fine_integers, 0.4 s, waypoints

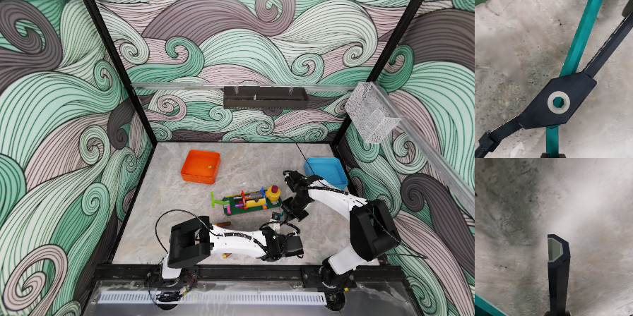R 212 -169 63, -15 22 -96, -81 -58 0, 7. L 128 -84 63, 49 -15 -86, -26 -97 2, 7. Camera -135 54 887, 65 0 -76, 1 -100 1
21243,-16874,6267,-26648,13729,3613,714,12810,-8416,6256,29255,-3799,7996,737

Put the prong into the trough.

21231,-16893,6265,-26717,13722,3497,482,13813,-9005,5993,29225,-3809,8281,482
